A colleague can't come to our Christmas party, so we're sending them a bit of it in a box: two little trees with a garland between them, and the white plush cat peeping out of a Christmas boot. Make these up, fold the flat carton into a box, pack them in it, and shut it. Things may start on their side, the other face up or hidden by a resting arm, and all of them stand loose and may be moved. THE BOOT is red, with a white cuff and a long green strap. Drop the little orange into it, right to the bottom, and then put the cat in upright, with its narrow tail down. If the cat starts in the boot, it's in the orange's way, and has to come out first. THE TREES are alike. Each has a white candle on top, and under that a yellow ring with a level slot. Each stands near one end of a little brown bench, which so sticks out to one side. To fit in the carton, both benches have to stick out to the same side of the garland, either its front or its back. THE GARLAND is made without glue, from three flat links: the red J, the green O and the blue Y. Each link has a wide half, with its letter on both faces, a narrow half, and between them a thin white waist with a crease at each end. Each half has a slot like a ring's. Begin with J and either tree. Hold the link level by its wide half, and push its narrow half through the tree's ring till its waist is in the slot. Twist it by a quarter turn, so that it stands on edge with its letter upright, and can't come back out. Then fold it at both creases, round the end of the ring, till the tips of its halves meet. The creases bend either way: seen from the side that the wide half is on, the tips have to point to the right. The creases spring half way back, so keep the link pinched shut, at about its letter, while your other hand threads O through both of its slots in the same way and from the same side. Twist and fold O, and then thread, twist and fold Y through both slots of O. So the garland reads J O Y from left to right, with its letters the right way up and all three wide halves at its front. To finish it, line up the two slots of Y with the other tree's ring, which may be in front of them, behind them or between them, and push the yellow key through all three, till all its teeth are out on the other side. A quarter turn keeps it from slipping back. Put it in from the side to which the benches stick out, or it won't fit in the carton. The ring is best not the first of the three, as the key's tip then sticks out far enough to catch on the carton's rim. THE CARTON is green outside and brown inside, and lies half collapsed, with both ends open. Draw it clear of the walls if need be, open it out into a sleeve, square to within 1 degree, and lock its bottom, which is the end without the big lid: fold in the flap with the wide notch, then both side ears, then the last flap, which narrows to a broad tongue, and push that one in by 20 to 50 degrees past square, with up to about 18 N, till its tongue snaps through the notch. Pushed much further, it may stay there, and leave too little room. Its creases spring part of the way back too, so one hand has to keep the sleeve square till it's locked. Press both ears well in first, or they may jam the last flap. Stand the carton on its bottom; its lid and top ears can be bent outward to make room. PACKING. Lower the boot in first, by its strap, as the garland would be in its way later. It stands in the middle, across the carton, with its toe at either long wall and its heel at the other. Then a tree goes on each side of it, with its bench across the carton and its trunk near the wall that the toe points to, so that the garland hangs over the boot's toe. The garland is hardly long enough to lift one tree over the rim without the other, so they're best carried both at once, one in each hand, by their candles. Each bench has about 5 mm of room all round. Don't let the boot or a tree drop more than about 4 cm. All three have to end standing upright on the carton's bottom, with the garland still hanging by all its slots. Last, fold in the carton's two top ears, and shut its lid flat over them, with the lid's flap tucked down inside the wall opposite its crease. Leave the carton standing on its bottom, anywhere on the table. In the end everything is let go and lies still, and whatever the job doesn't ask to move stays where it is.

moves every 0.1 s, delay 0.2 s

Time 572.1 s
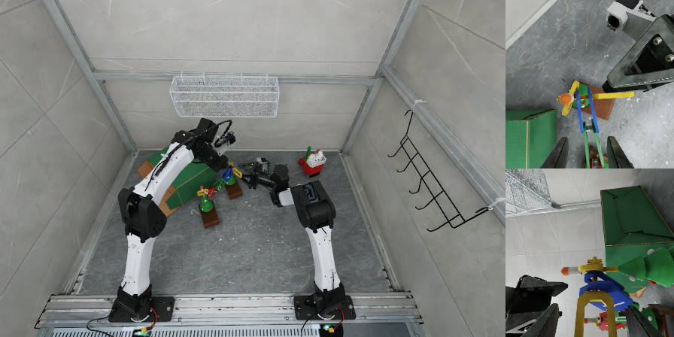C550 R493686397406492532489599491059 L478674393536586536569501428037

R515492491
R511487489503498501500
R511488488503498501500
R510486489502498501500
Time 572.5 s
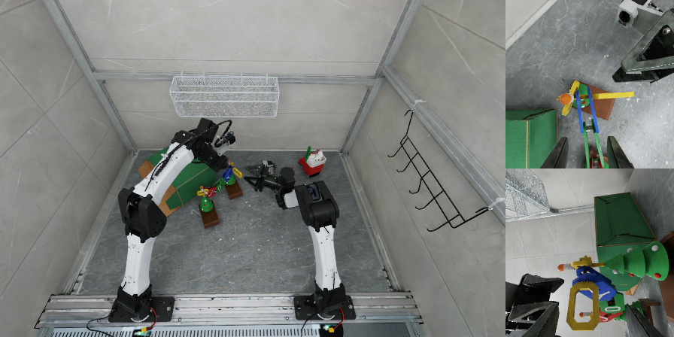C550 R499690396406494533489599489059 L478674393536586536569501428037

R511484491503499501500
R510482491503499501500
R510483490503499501500
R509483491
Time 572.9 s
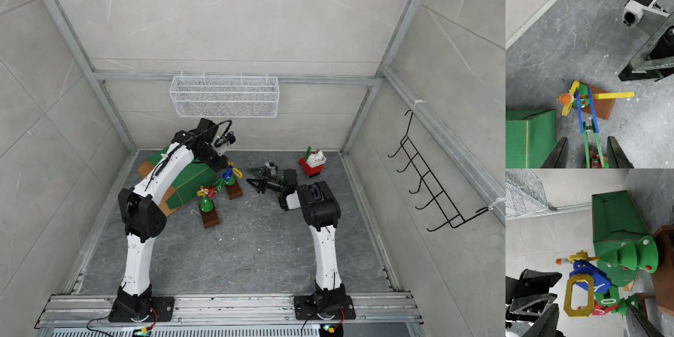C550 R502691395406494533490599489059 L478674393536586536569501428037

R506484492
R503484493
R501484493
R501484493
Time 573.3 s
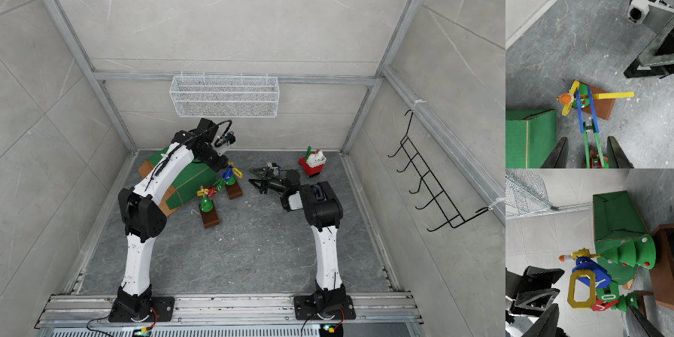C550 R504691394406494533490599490059 L478674393536586536569501428037

R501486495
R501491497
hold
R500503500
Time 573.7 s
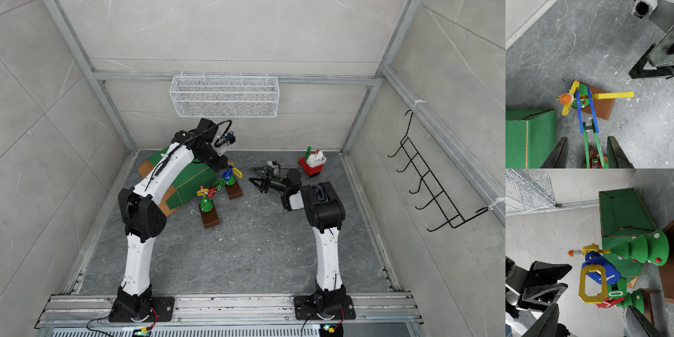C550 R504686393405492531489599493059 L478674393536586536569501428037

R500504500
R500503500
R500503500
R500503500
R500503500
R500503500
R501503500
R500503501
R500502501
R500502501
R500502501
R500502501
R500502501
R500502501
R500502501
R500502501
R500502501
R498501501502500496500 L494491490501498499505
R496499501506499492500 L488483479502496499505
R494496501510499488500 L484471471504493498500
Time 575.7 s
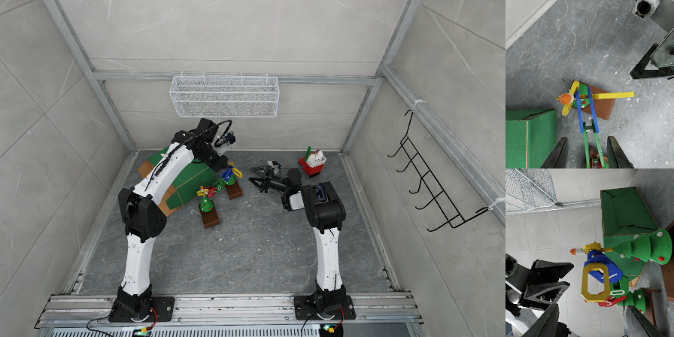C550 R505686392405492531489599492059 L478675392536587535569501428038

R495492501510499490500 L489466483507494497500
R494489502514498487500 L491467489509492497505
R491490503516498484500 L490478490508491497505
R489491502518497480500 L487490484506487498500
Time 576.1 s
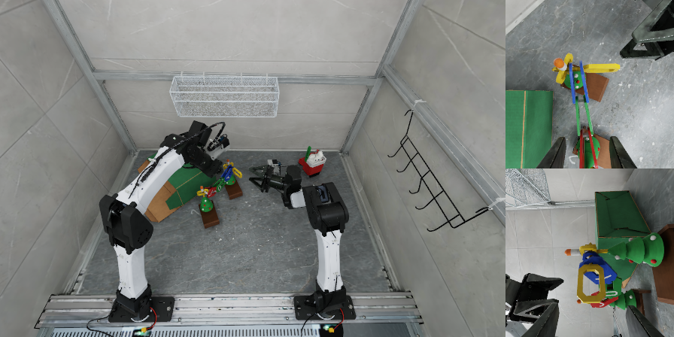C550 R504686393405499531499600498059 L473667383536585539573501431043

R487490501519497479500 L487489482508485497500
R487492501520497477500 L488486483513481496500
R488497501519498477500 L488487485515478495500
R491501501516499479500 L490491491515477495500
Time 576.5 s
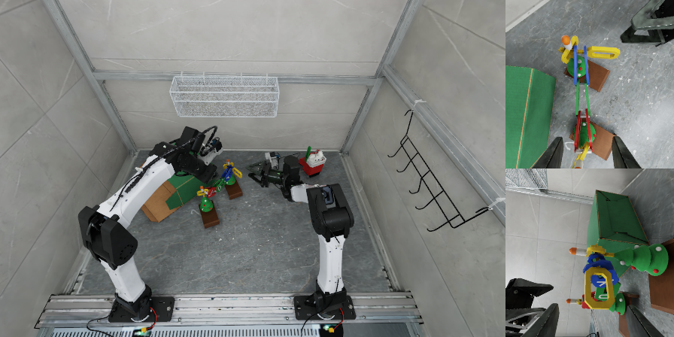C550 R501681393405511529516597516059 L468667373531584544580501440045

R493502501513499482500 L491492499515478494500
R494501501511499484500 L492494503514478495500
R494498501511499486500 L491496503513479495500
R493493501514499483500 L490497499514477495500
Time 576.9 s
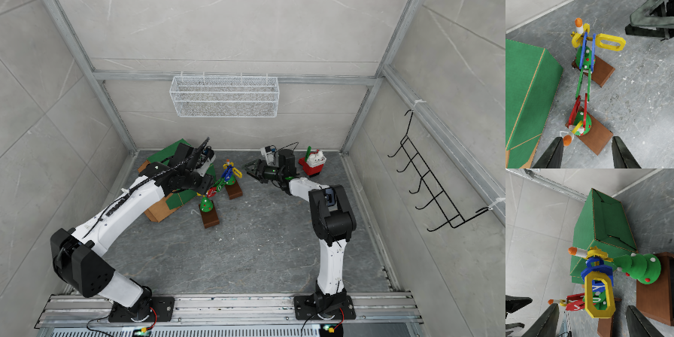C550 R499682394408525530534589530059 L465668366524578558590504458045

R491489501518499481500 L489497496515475494500
R490485502520498479500 L487498494516473493500
R490485502521498477500 L486497495517472493500
R492488503521498476496 L484497495517471493500
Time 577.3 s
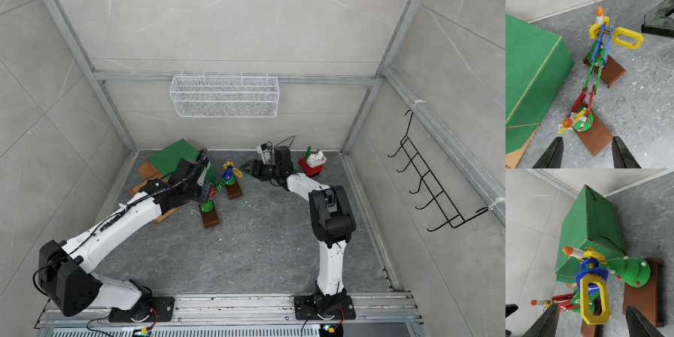C550 R496680394412534533545579541059 L463671361515573567596505473045

R494491502520499476500 L484497495517470493500
R497495501514499482500 L487493500514477494500
R497494501514499482500 L490490505511483495500
R496491502516499481500 L492488509509489497500
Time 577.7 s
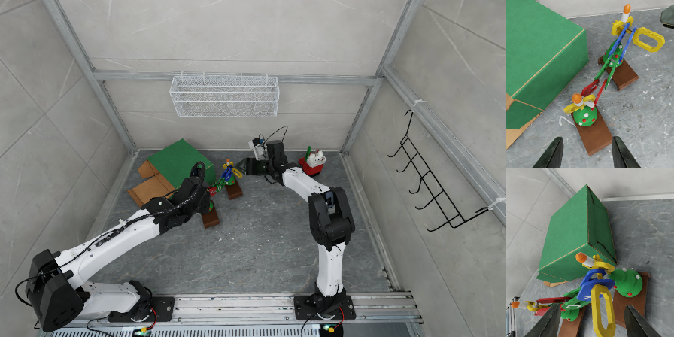C550 R493678395419544538558560555056 L460674356502565576600503495045

R493487503519499479494 L495490508507492498500
R492484503521498478494 L496492506506494499500
R494484503520498478495 L496493505505495499500
R496485504519499479500 L497494504504496500500
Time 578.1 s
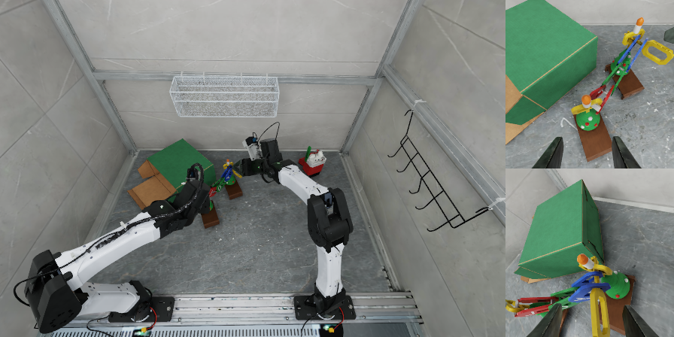C550 R491677395426552543566541563051 L459673357499562578600500501045

R498486503516500482500 L497494504504497500500
R498488503515500483500 L497494504504497500500
R498487503515500483500 L498494504504497500500
R497485503515499484500 L498494504504497500500
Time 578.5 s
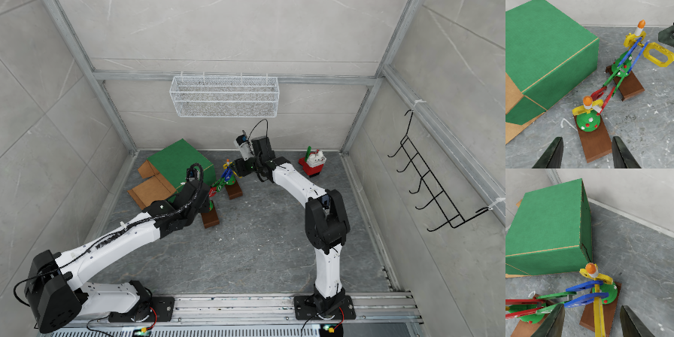C550 R489675395435558550570519569049 L458673357499562579600500502045

R498486503511499489500 L498495504504497501500
R500489502507500493500 L498495504504497500500
R502492502504501496500 L498495504504497500500
R501492501503500498500 L498495504504497500500
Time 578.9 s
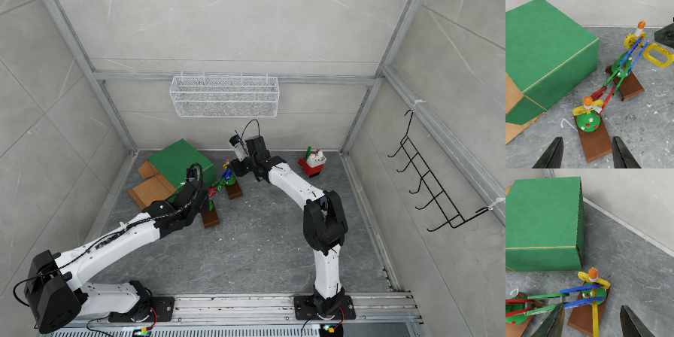C550 R488674396442560555571504571049 L458673357499562579600500502045

R499491501503500499500 L498494504504497500500
R499491500 L498494504504497500500
R499491500 L498494504503497501500
R498491500 L498494504503497501500
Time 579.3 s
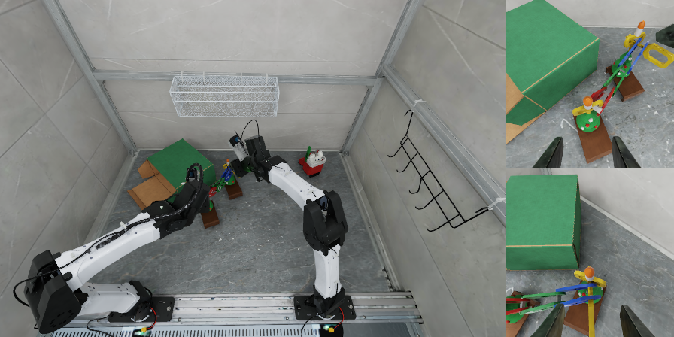C550 R488674396443560556571502570049 L458673357499561579600500502045

R498491500 L498494504503497501500
R498491500 L498494504503497501500
R498491500 L498494504503497500500
R498490500 L498494504503498500500
R498491500 L500495503503498500500
R498491500 L500496503
R498493499 L501496503
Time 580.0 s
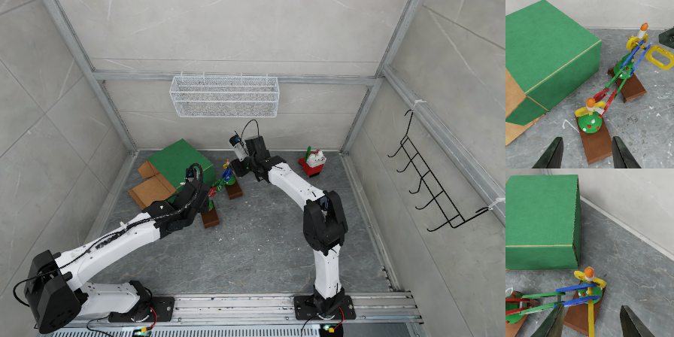C550 R488673396443560556571502571049 L458673357497561579600500504045

R498493499 L501496503
R498493499 L501496503
R499493499 L502496502
R499493499 L502496502
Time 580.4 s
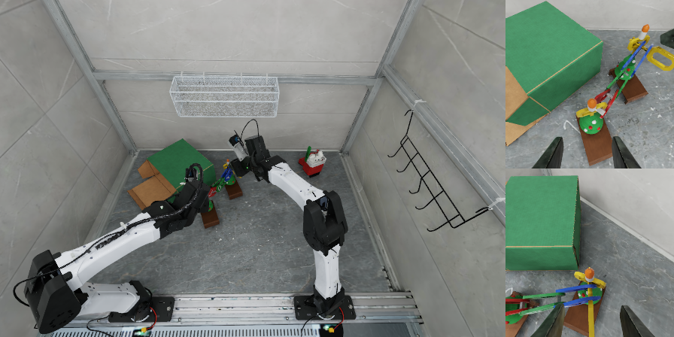C550 R488673396443560556571501571049 L457672358496560580600501504045

R499493499 L502496503
R499493500 L501497503
R499494500 L501497503
R499494500 L501497503
R499495499 L501497503
R499495499 L501497503
R499495499 L501497502
R499495499 L501498502
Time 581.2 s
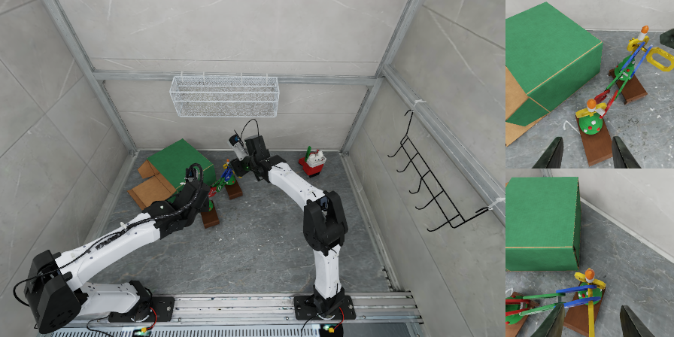C550 R488673396443559556571501571049 L458672358496560580600500504045

R499495499
R499495499
R493502506 L501506510500501500500
R488509511 L502511517
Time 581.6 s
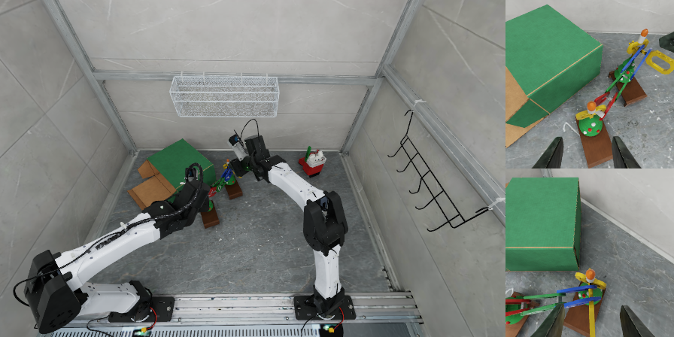C550 R488672396443559556571501571049 L457671358496559581600500505045

R486514513 L502514519
R486527514497501498494 L502517518499503501500
R488536514496502498494 L502515515499504501500
R489536514496502498500 L503515514498504501500
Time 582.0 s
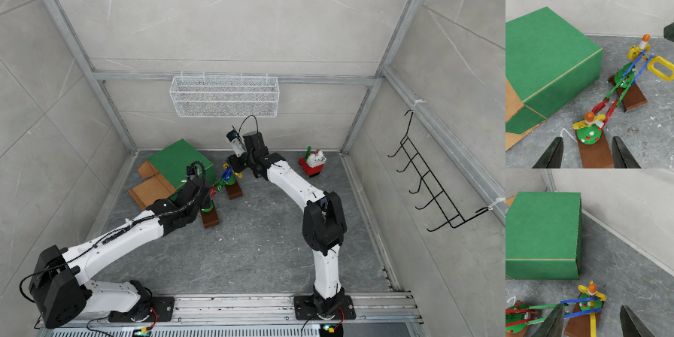C550 R484668398441556559570499571046 L458673363496558582600499506045

R491532512496502498500 L503515512498504501500
R493525512497502500500 L502513508498504501500
R493523511497502500488 L502511507498503501487
R494525510497502500488 L501512507498503501487
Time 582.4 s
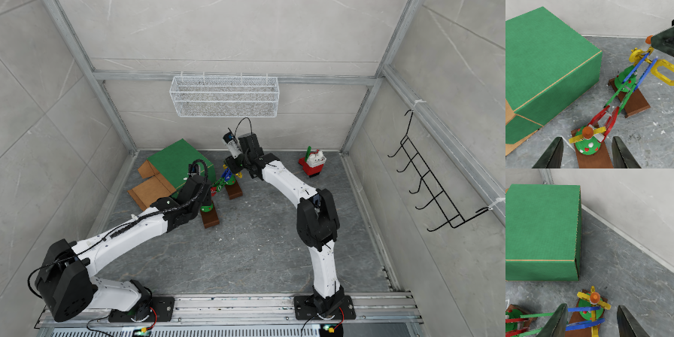C550 R482672400442557558570499571043 L458675366497557582600499505045

R492526511497501500494 L501514508497503501492
R492528511497501500500 L500515508497503501500
R493527510497501500500 L500513506498502501500
R494524509497501500500 L501511503498502501500
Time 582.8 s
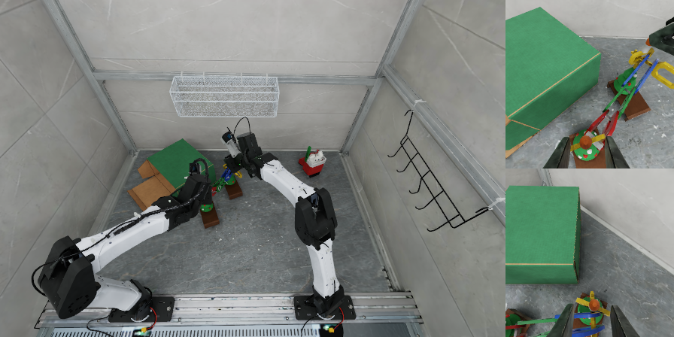C550 R481673401443557558571499571032 L458677369497557582600499504033

R495522507497501500500 L501510502498503501500
R496520507 L500510501497503502500
R497522506497501500500 L500510500497502502500
R497523506497501500500 L499511500497502502500
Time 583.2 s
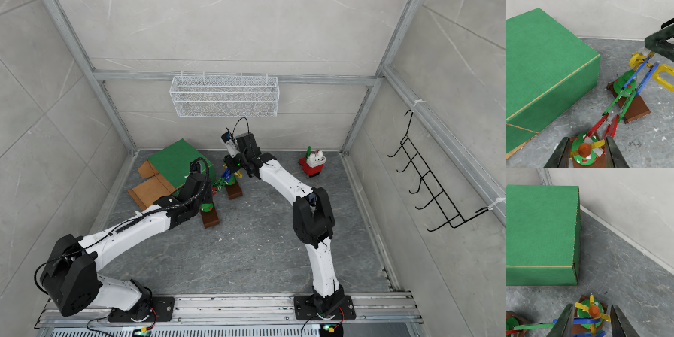C550 R480674402443557558571499571032 L459677370498557582600498504033

R497523506497501500500 L499511500497502502500
R497523506497501500500 L499511500497502502500
R497523506497501500500 L499510500497502502500
R497523506497501500500 L499510500497502502500
R497522504497501499500 L499510499497502502500
R499515502 L500509499498502501500
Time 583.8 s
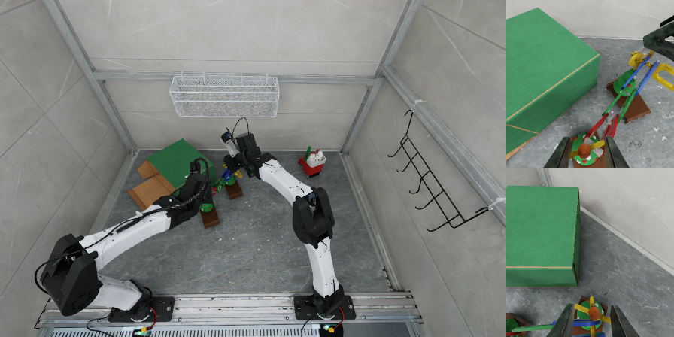C550 R480676403443557558571499571032 L459677370498557582600499504033

R500506501 L499508499498501501500
L499508499
L500506500
L500506500
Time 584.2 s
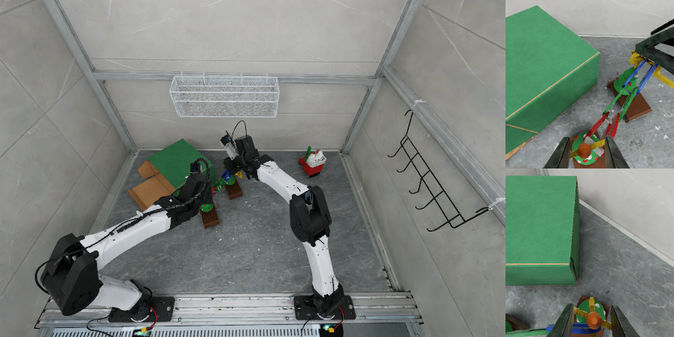C550 R479679404443559557571500570032 L459678370498557582600499503033

L500506500
L500506500
L500506500
L500506500
L499504500
L499503499
hold
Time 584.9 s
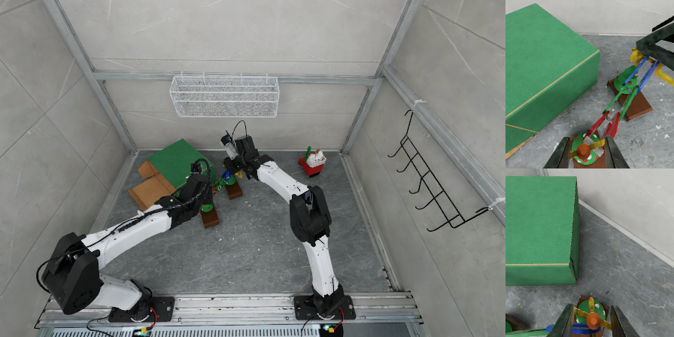C550 R479679404443559558571500570032 L459679370498558581600499503033

hold
R500500500500500500484 L500500500499501500484
R500500500500500500484 L500500500499501500484
R500500500500500500491 L500500500500501500491
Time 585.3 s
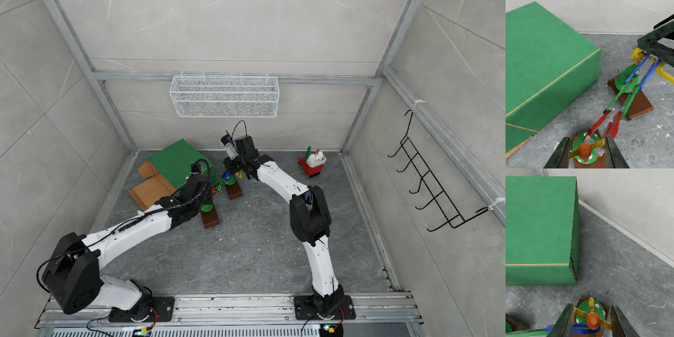C550 R479679404443559558571500570025 L459679369498559581600500503026

hold
hold
hold
R500500499500500500483 L499499500500500500484
R500500500500500500483 L499499500500500500483
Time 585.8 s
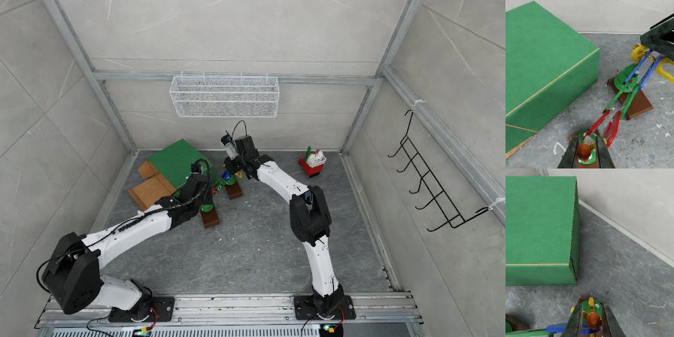C550 R479679404443559558571500570017 L459680370498559581600500502017

R500501499499500500490 L500499499500500500490
R500500499499500500489 L501499499500500500490
R500500499500500500489 L501499499500500500490
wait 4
R499488500501500501490 L501489500501500499490
R498475500503500502490 L501479502503500498490
R498462501504500504490 L501469503504499497490
R498450502506500505490 L502460504505499497490
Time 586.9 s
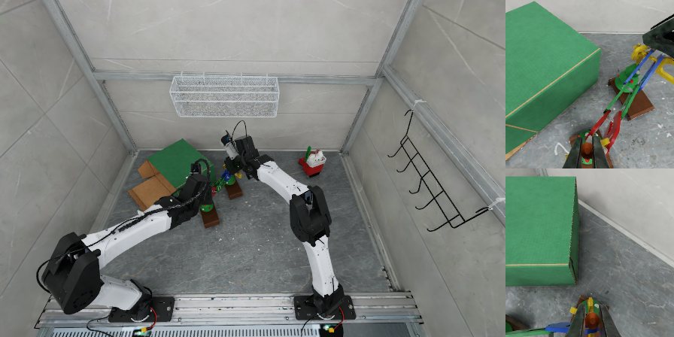C550 R480679403444560558572500570011 L458680369498559581600500502011

R502443494508501506490 L505453499507500495490
R506439486510503507490 L507448496510501494490
R512446472510504507490 L508454488510502494490
R516446462510506508490 L510458483510504494490
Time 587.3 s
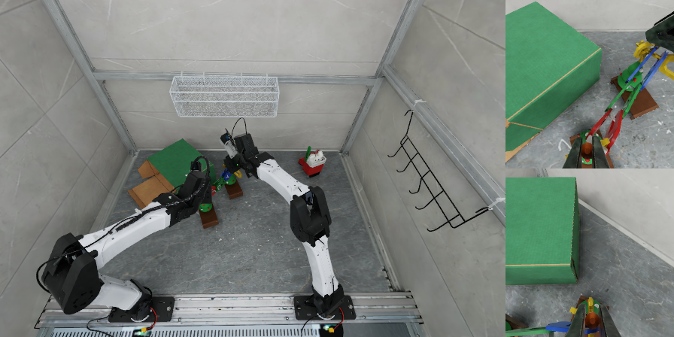C550 R480677402446561557573500569011 L458676369497561579600502502011

R513443470512505509490 L509463485509503494490
R512443474513506510490 L507470485508502494490
R513446476514507511490 L506478482507502495490
R513452478513507510490 L504482483506501496490
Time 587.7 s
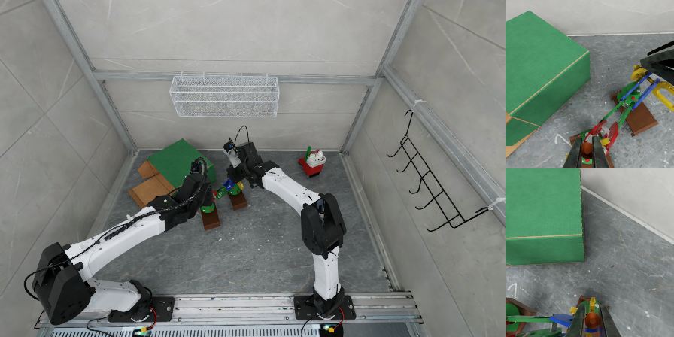C550 R485676389448563558575500566011 L462671363504559581600500495011

R514455474511507509490 L504481482507501495490
R513454473512507510490 L504478483507501494490
R513456477512507510490 L504477486508500494490
R514457474511507510490 L505476485507500494490
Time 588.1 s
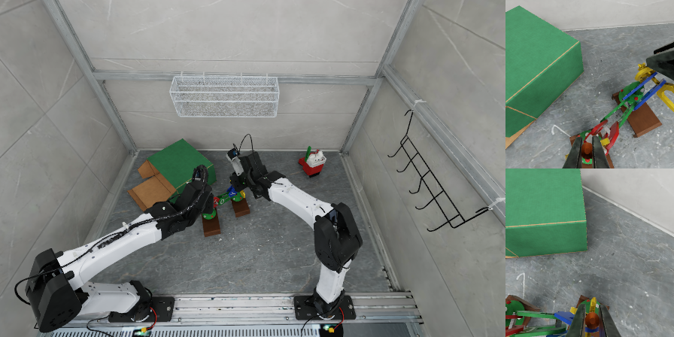C550 R491676376452563561579500562011 L465673355509560580599501488011

R515458474511508510490 L505478484507500494490
R513460477511508509490 L503479485507500494490
R514462474510508509490 L503480484507500494490
R516464473509509509490 L503480484507500494490
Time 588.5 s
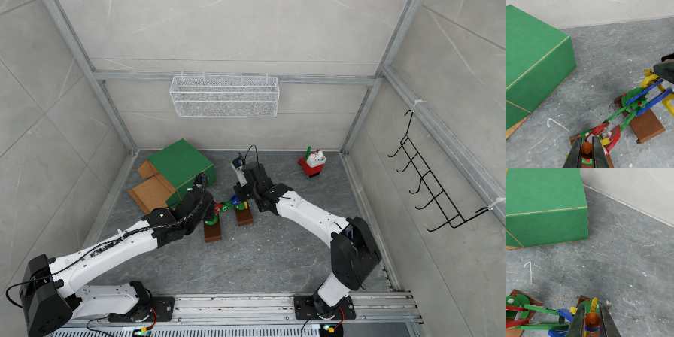C550 R495674365455561565582499558011 L467672349513560579599501483011

R516467476508508508490 L504480486507499494490
R518469474508509508490 L504481484506500494490
R519472472507509508490 L504481484506499494490
R519476473506509507490 L502481486506499494490
